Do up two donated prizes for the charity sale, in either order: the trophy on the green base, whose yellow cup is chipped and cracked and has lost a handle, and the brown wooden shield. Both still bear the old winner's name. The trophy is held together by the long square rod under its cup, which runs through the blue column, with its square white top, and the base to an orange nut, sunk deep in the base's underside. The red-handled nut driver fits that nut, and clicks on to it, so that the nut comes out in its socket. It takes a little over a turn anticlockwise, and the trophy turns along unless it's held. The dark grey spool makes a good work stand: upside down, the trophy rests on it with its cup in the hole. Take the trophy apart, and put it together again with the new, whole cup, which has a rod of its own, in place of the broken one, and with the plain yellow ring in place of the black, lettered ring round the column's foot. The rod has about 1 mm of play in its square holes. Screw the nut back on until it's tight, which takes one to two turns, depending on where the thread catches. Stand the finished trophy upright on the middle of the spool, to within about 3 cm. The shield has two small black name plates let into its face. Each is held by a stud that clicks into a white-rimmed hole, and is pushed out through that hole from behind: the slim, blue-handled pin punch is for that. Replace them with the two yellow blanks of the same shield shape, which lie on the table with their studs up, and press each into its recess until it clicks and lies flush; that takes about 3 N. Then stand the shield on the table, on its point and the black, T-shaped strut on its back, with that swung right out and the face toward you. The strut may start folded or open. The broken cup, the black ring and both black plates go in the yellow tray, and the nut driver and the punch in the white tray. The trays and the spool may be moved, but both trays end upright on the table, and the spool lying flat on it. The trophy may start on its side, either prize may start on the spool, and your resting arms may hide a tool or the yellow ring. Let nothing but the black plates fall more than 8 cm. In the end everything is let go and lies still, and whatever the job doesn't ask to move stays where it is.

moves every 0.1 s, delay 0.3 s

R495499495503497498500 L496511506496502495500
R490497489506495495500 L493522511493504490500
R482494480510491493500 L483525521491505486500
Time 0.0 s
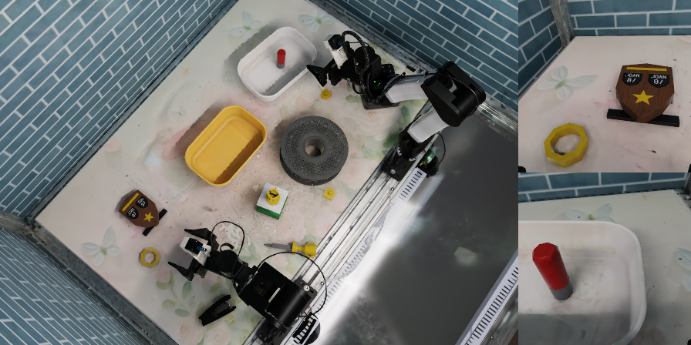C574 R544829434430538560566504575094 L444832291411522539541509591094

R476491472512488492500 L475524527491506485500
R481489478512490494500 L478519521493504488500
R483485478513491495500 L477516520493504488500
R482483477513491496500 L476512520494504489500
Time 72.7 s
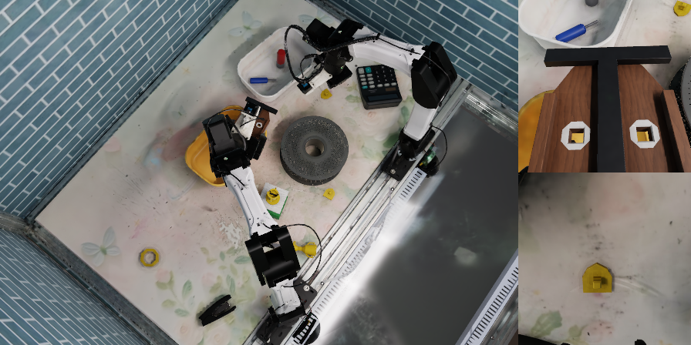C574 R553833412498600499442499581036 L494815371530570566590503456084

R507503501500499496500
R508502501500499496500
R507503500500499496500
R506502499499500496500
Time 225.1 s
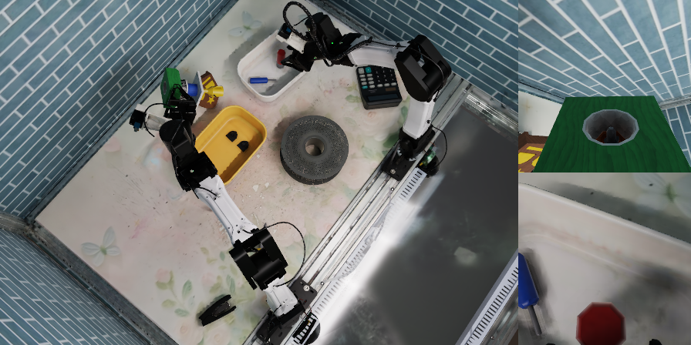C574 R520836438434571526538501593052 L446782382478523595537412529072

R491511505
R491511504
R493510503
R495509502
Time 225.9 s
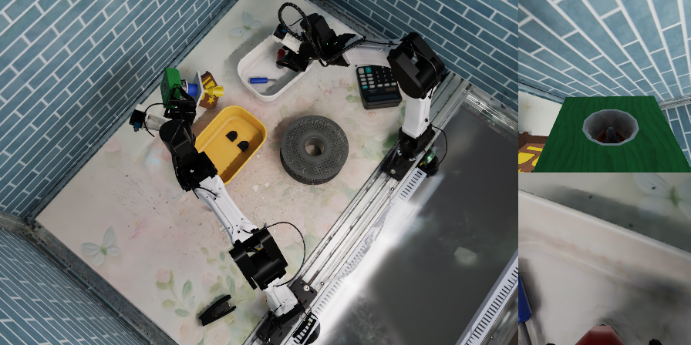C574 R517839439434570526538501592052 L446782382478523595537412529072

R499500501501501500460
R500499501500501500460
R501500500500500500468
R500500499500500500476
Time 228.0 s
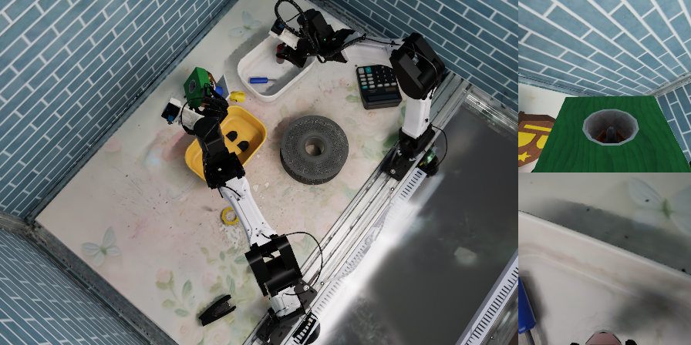C574 R515833440436571527539500592026 L465783382474524593558426535072

R502478499 L523477493505495517490
R503476497501499501490 L521477490506494516490
R505474494500499500490 L524479488506494517490
R507472492499498499490 L530481486505494518490
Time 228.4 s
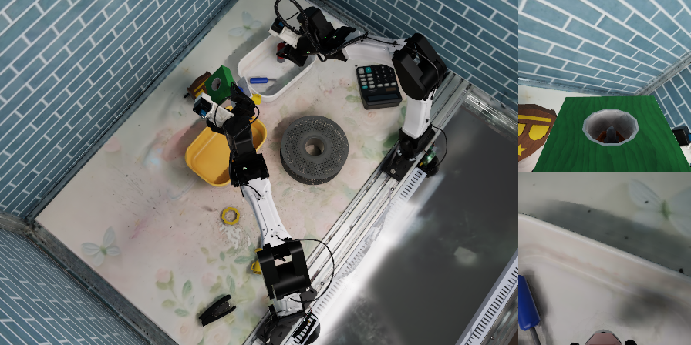C574 R516832439436572527539501592026 L479784384472522593570438536072

R506474492 L525481489505495515490
R511473486498495500490 L527480488506495514490
R516472480497493500490 L526481485506494515490
R521469475496491500490 L529484481505493516490
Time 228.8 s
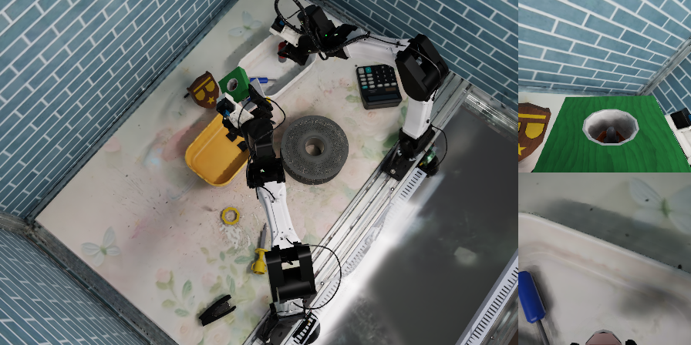C574 R517828438437574526539502592026 L492784383470518594579450535072

R517472479497492500490 L522483484505494513490
R521477475497491500490 L523483482505494513490
R526483470495490500490 L523485479506493513490
R532483465494489500490 L526488475505492514490
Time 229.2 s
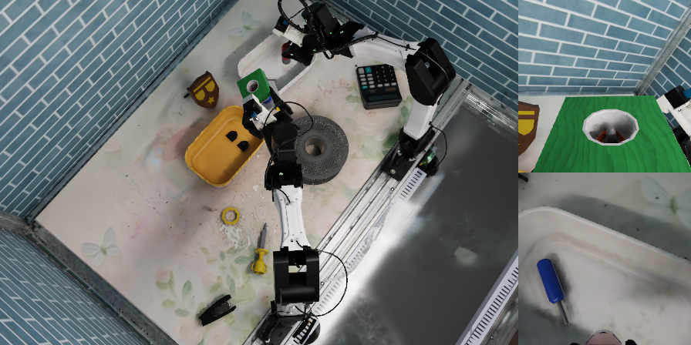C574 R520822433436574520534504594026 L504784382468514594585461535072

R528487469495491500490 L520488479505493511490
R528491467495491499490 L520488478505494511490
R528496464494490499490 L519490475504493511490
R533498459492490498490 L523494470504493512490
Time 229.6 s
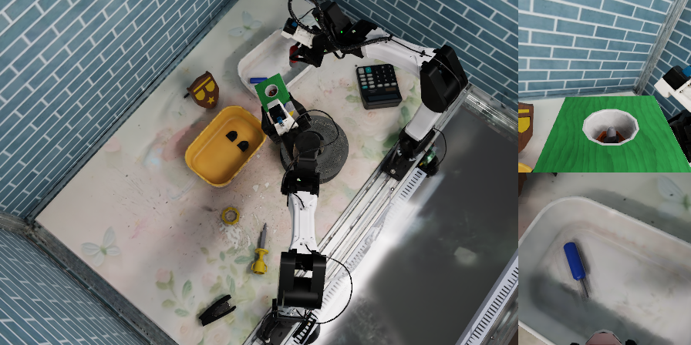C574 R525817427435574515529506596026 L513784378466510594589471535072

R528497466493491499490 L519493475503494509490
R527496466493491500490 L519496474503495508490
R528498464493491500490 L518499473503494508490
R532500459492491500490 L520504468502494509490
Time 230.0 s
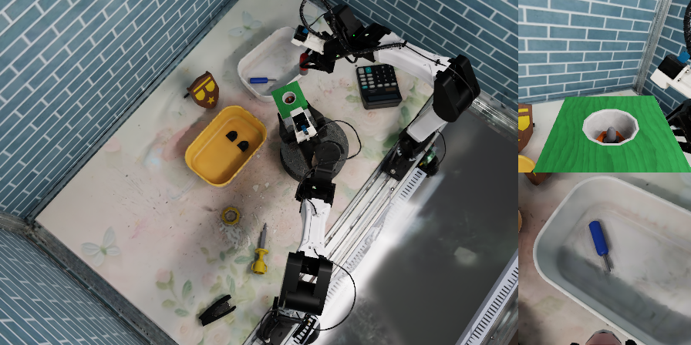C574 R533814418434575507521509597026 L525785372465506594592482535072

R526499465493492500490 L515503474502495507490
R527499463493492501490 L514505475501496506490
R530502460493492502490 L512506474502496506490
R531504460492492501490 L509508474501495505490
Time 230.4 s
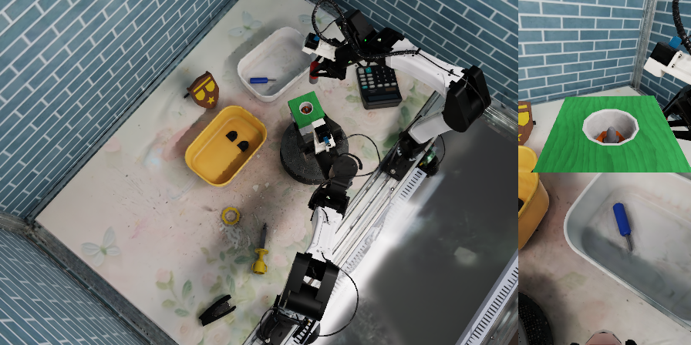C574 R540813410433574501516513598026 L535788366466503594593491534072

R531503457492492502490 L508513476501497504490
R528503456492491502490 L505514480501497503490
R525506460491492501490 L499513484501496502490
R523506462491492501490 L496515489500496502490
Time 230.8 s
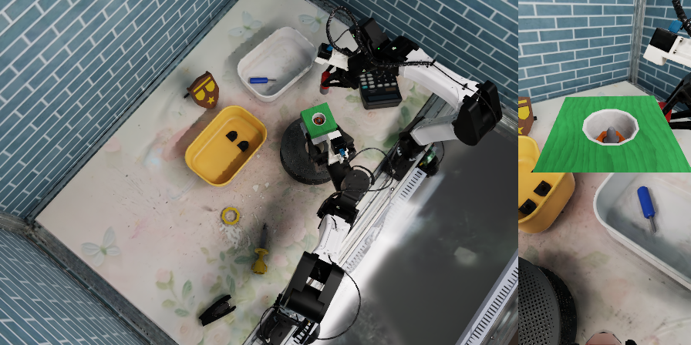C574 R547812402431573496511515598026 L542792361466501594594496534072

R520506465491492502490 L496517493500497501490
R520508466491493501490 L495521496498497501490
R516506471492494501490 L496522497497498502490
R513505474492494501490 L497523497497498502490
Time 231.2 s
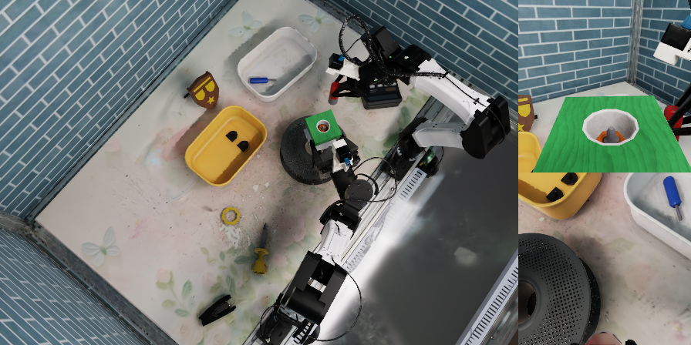C574 R553812394430571490505518598026 L542793358465498594594495535072

R512506476492495501490 L497523496497498502490
R512507477492495501490 L497524497497498502490
R512506477492495501490 L497523496496498502490
R510504480493496500490 L497521496496498502490
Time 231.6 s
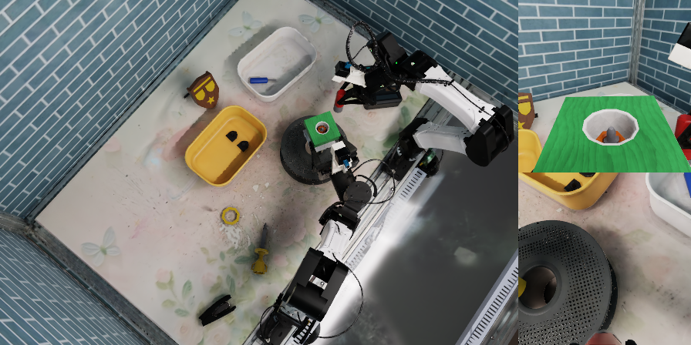C574 R556813389430570486501521598026 L542795358465498594594495535072

R510505480493496500490 L496521496496498502490
R510505480493496500490 L497522496497498502490
R509505481493496500490 L497524496496498502490
R508505483493497500490 L496521496496498502490
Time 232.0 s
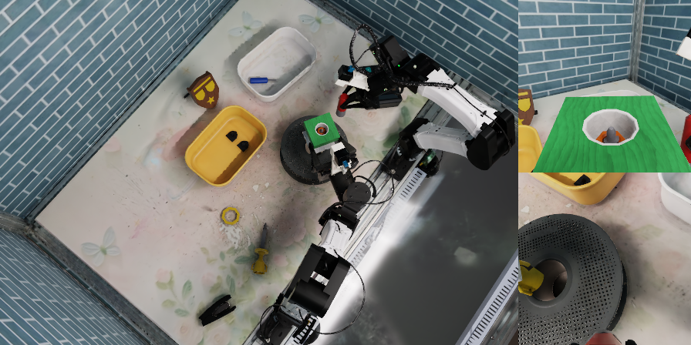C574 R558813387429569485500522598026 L542797358465498594594496535072

R507504485493497500490 L496517496496498502490
R506505486493497500490 L496514495497498502490
R506504487493497500490 L496515495497498502490
R506504487494498500490 L496515496497498502490
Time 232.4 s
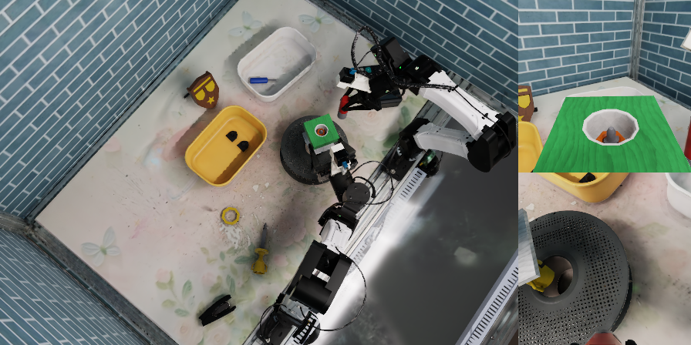C574 R559813385429569483499522597026 L542800358465498594594496535072

R505504489495498500490 L497515496496498502490
R503502492496498500490 L497514497496498502490
R501500496 L498509498498499502490
L500505499
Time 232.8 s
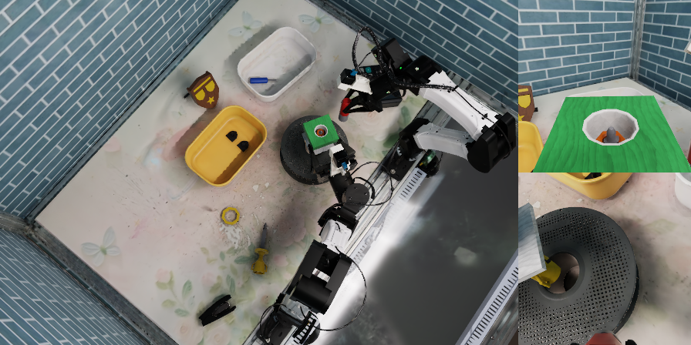C574 R560814383430568480498525597026 L542801357464498593593496536072

L500503499
hold
hold
hold
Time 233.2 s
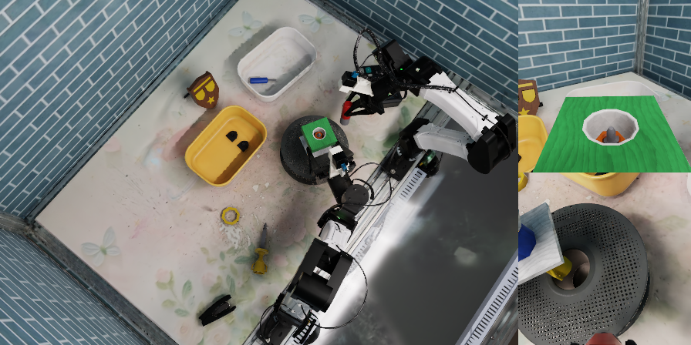C574 R560814382430567477496528596026 L541803357463500593593498537072

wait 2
L500493500
L500485500
L500479500
L500474500
L500472501
L501471502503500498490
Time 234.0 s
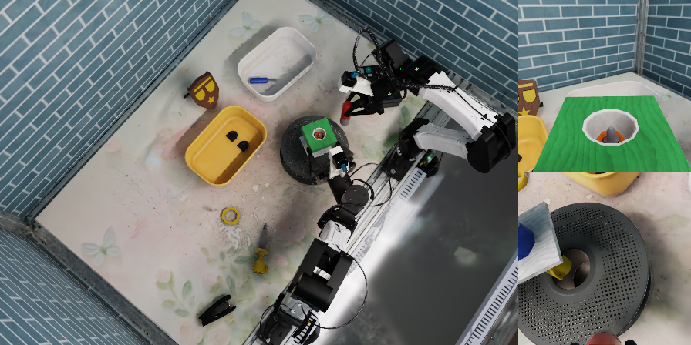C574 R560814382430568477496529596026 L541803356463500593593500537072

L501471502504500497490
L501472502504500497490
L501472504504500497490
L501471507504499497490
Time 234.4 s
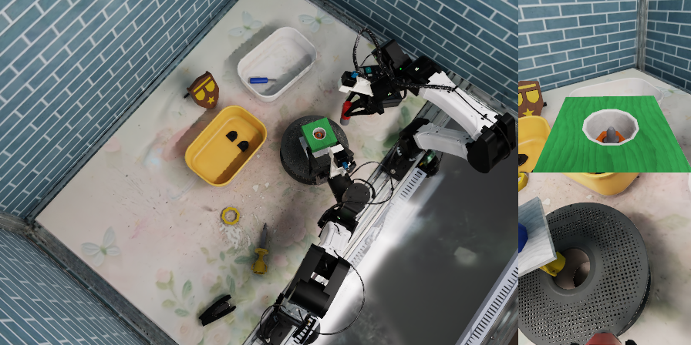C574 R560814382430568477496529596026 L541802356463503593593502537072

L502476512505499496490
L501483515505499496490
L501493512504499497490
L501502509503500498490
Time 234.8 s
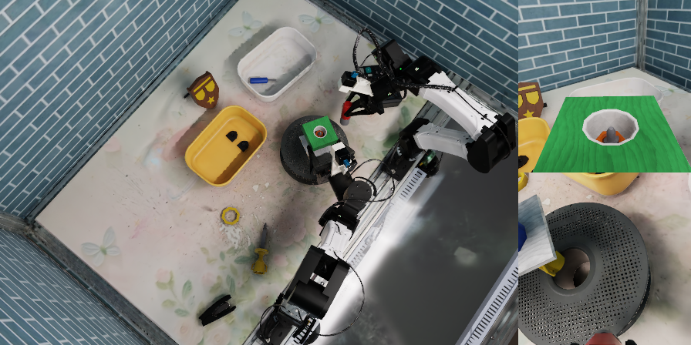C574 R560814382430568477496529596026 L542800357463503593593503537072

L499499506503500497490
L498495504505500496490
L498495503505500496490
L498499503504500497490
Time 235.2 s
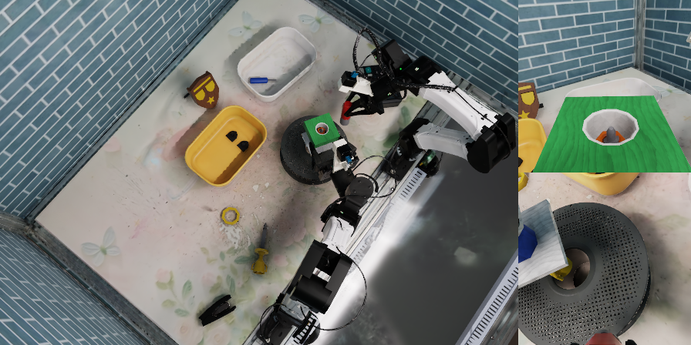C574 R560814382430568477496529596026 L543802359463503593593504537072

L497502503503500497490
L497503502503500498490
L497503502503500497490
L497500502503500497490
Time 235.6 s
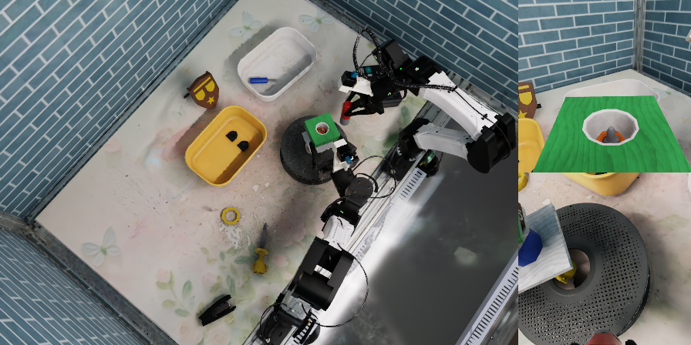C574 R560814382430567477496529596026 L543803360463502593593502537072

L497497502503500497490
L497494502503500497490
L497494502503500497490
L497495502503500498490
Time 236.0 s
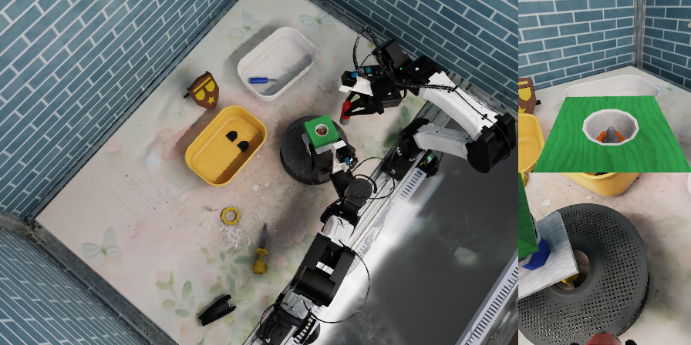C574 R560814382430567477496528596026 L543805360463502593593502537072

L497495502503500498490
L497496502
L498498502
hold
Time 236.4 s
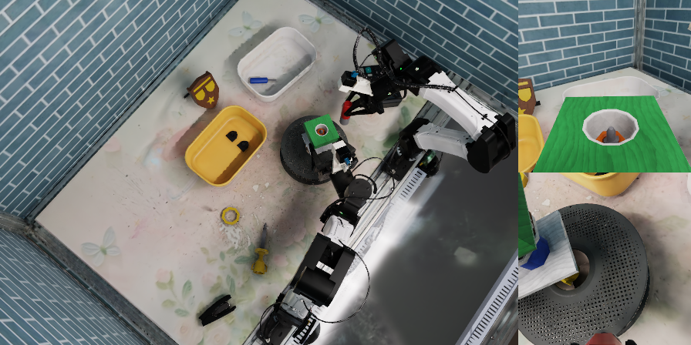C574 R560814382430567477496528596026 L543805360463501593593501537072

hold
hold
hold
hold
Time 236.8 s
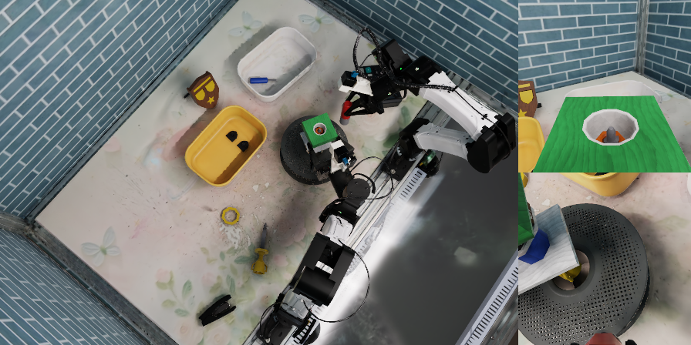C574 R560814382430567477496528596026 L542804360463500593593500537072

hold
L501501500
L501502500
L501503500
L501503500
L501505499
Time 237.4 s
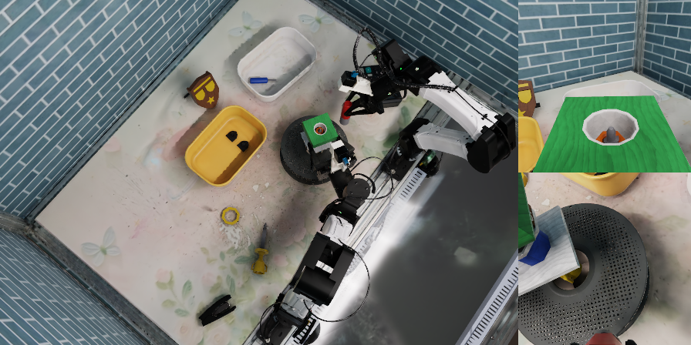C574 R560814382430568477496528596026 L542805360463500593593500537072

L501506499
L500508499
L500509498
L500507498
